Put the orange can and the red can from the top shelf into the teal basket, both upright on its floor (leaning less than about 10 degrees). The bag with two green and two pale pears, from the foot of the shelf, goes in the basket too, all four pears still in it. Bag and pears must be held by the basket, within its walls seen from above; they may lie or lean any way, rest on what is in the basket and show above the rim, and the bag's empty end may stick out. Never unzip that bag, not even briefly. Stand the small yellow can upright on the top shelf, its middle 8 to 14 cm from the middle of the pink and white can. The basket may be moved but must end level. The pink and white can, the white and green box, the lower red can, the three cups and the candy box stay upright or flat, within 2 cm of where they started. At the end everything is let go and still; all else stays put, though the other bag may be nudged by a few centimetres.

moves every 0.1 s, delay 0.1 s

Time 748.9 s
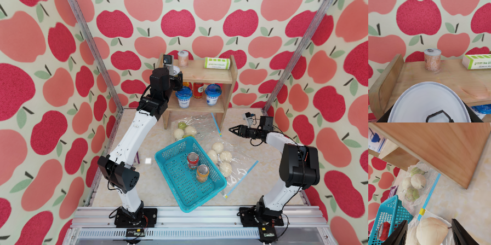C550 R566683393422539548559572537060 L485597411519507598598501481066

L496475491506500497490
L496475491507500497490
L496477491506500497490
L497482492505500498490
L497484493505500498490
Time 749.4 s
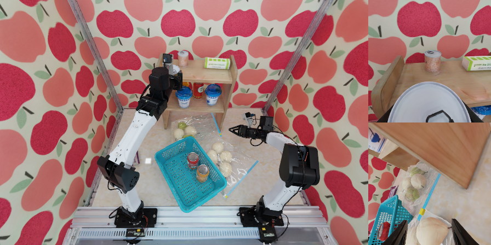C550 R566683394422539548559572537060 L485595411519506598598501481066

L497484493504500498490
L498485493504500498490
L498490495
L499495497
hold
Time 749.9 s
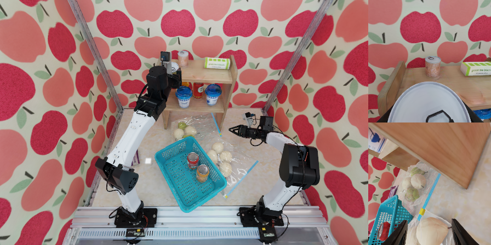C550 R566683394422539548559572537060 L484590409519501598598500481066

L502505502
L502507503
L502506503
L502506502
L502506502
L502506502
L501506503
L501506503
R496503502494502505500 L505508517499502501490
R493505504489503511500 L509509531500504501490
R489508507483505517500 L513511549501505501490
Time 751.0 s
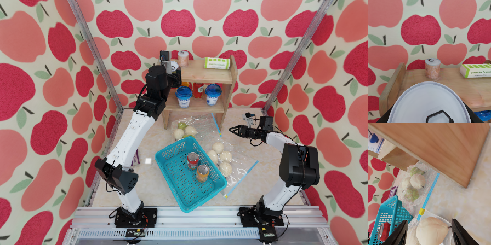C550 R566684394422540548558574534060 L485589410520499598598499480066

R485508509480506522500 L515516561501506501490
R482505509478507525500 L515520558500507501490
R482503510478508527500 L514521550499507501490
R482501511478508528500 L510523531496506502490
R483499512478508528500 L506523517495505502490
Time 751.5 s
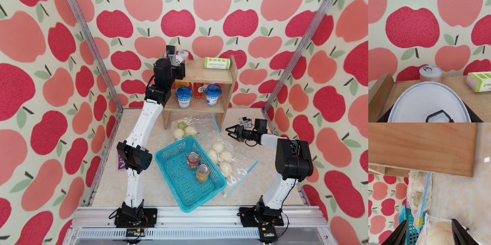C550 R560692396417532546536593499060 L490594432526496596597499474066

R475499517483507524500 L503526507493503502490
R468499520487505520500 L501527504493502502490
R464498522494503513500 L499521503495501502490
R466498523499503508500 L497514500496501501490
R474492525503503504500 L497514501495500502519
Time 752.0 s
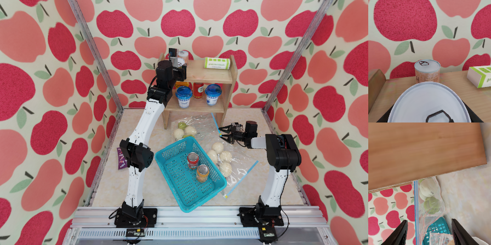C550 R548698400414525544515596475060 L491598433528499596596500472066

R479488526506503502500 L497515502495500502519
R488486521507503501476 L497515502494500502514
R494488515506502501476 L497514502495500502500
R499490510505502501487 L498513501495500501500
R500490509505501500500 L498511501496500501500
